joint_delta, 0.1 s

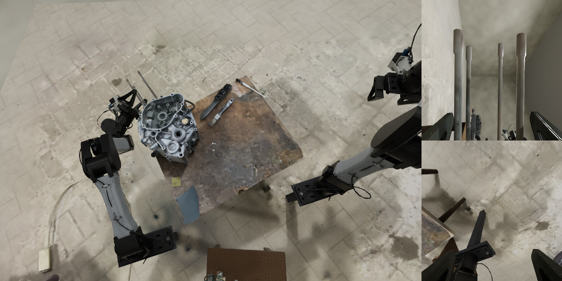R joints -50 95 98 -93 -2 -23, 185 -557 212, 1 2 -100, -46 -89 -2, 88. L joints 2 159 88 84 49 -104, 586 232 43, 66 -74 14, -3 16 99, 89. Camera 1 31 865, 34 -4 -94, -30 -95 -7

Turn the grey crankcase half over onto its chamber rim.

R500500500500500500501 L499508514491490496460
